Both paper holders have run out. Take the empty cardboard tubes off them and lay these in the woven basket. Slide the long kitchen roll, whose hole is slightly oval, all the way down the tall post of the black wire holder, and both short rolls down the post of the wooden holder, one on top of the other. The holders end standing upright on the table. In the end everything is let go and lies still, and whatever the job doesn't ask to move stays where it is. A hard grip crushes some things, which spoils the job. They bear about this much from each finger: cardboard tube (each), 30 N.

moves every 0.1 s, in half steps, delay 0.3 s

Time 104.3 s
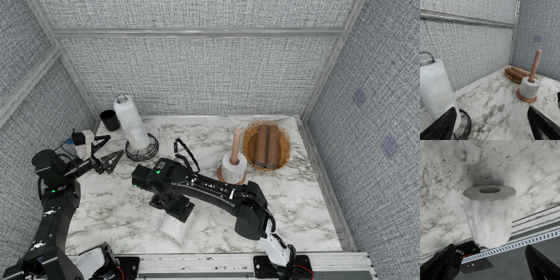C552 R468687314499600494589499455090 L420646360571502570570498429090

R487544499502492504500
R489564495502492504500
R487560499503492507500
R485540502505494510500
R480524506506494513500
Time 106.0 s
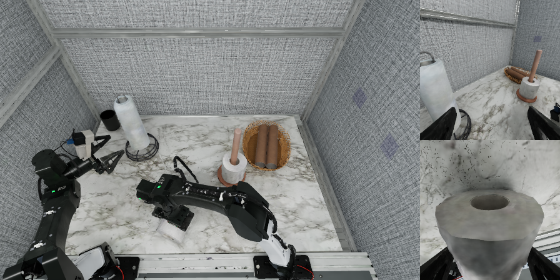C552 R466706313498600495590500457090 L420646360571502570570498429090

R509504496
R509502496
R508502498
R508502498
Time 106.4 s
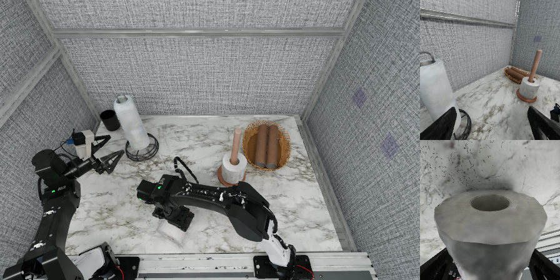C552 R466706313497600495590500457090 L420646360571502570570498429090

R508500498
R508500498
R508500498
R507500500
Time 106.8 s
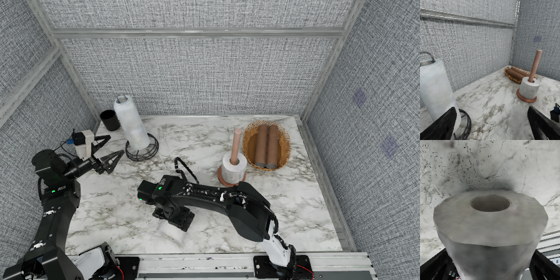C552 R467706313497600495591501458090 L420646360571502570570498429090

R506500499
R506500499
R506500499
R506500499
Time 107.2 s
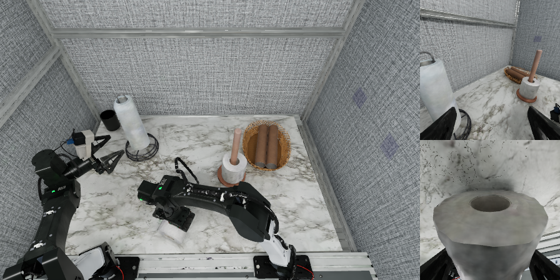C552 R467706312498600495591500459091 L420646360571502570570498429090

R506500499
R506500499
R506500499
R506500499
R506500499
R504500500
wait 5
R500500500499500497491
R500500500499500497491
R497502501500500500482
R491504504501500503491
R487504506502500504491
R485504505501500506491
